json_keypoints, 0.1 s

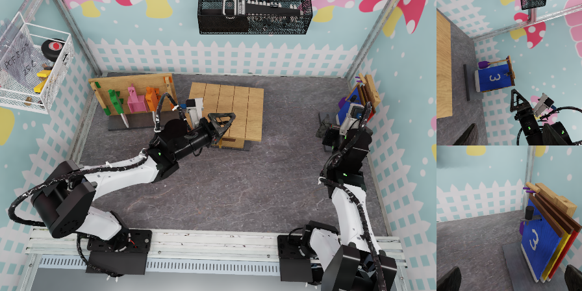R 340 -388 237, 94 -26 -23, -26 -96 3, 95. L 309 -35 268, 59 -80 -3, -19 -17 97, 58. Camera -139 -19 922, 48 2 -87, 4 -100 0
{"right": {"points": [227.0, -357.0, 264.0, 354.7, -332.6, 234.9, 324.5, -443.9, 238.3]}, "left": {"points": [237.6, 61.4, 271.7, 301.7, -41.9, 305.7, 316.2, -28.3, 230.5]}}

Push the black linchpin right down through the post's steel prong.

{"right": {"points": [212.8, -348.5, 258.0, 335.2, -316.0, 216.7, 311.5, -429.0, 219.0]}, "left": {"points": [223.4, 83.7, 265.3, 296.7, -19.9, 284.9, 315.0, 18.1, 203.8]}}
